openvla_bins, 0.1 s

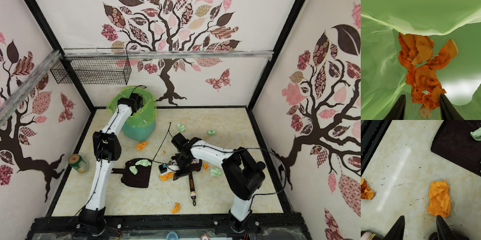R -36 274 843, -46 73 50, -43 -68 59, 44. L -288 35 1059, -14 47 87, 92 39 -6, 45. Camera 901, 0 -65 -76

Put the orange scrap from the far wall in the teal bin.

128 128 128 128 128 128 119 128 128 128 128 128 128 123
